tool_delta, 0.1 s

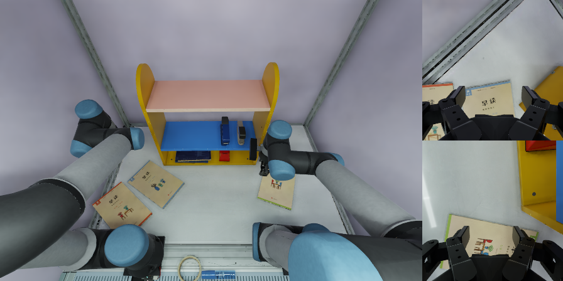R 229 754 469, 0 99 11, 14 -11 98, 62. L -428 702 553, -2 98 21, 67 -14 73, 78. Camera 898, -1 77 64, 100 1 0

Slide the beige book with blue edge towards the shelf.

R500500500500500500501 L468442593515491484501
